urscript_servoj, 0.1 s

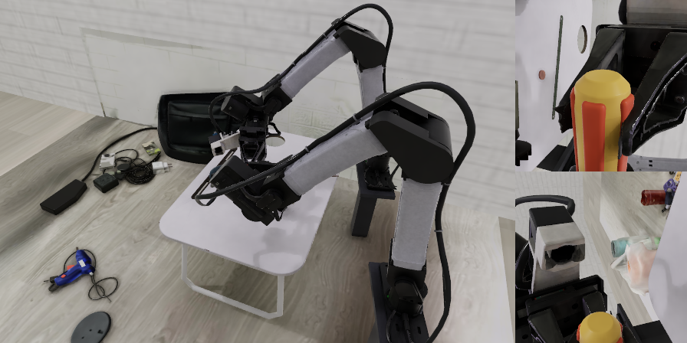R joints 10 106 64 -15 -71 35, 349 -5 145, 0 97 -26, -2 -26 -97, 23. L joints -12 97 52 -8 71 -40, 305 3 146, 0 -96 -26, 2 -26 96, 24. Camera 235 687 679, 11 -78 -61, -99 -14 0
servoj([0.1759, 1.8567, 1.1093, -0.2632, -1.2436, 0.6114]) # right
rq_move(192) # right
servoj([-0.2087, 1.6969, 0.9098, -0.1476, 1.2443, -0.6896]) # left
rq_move(189) # left

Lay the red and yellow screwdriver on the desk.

servoj([0.1753, 1.8567, 1.1093, -0.2632, -1.2422, 0.6122]) # right
rq_move(109) # right
servoj([-0.2065, 1.7015, 0.9173, -0.1546, 1.2443, -0.6866]) # left
rq_move(255) # left
